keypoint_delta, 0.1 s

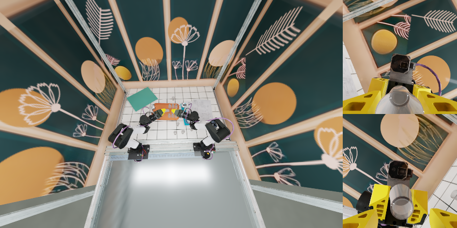R 1 704 433, -92 -21 33, 2 82 57, 43. L -73 702 434, 84 -23 50, 0 -91 -42, 32. Camera 946, -2 87 49, 100 2 0

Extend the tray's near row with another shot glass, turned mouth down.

R489501503497495490497510500 L500500500500512506500488494
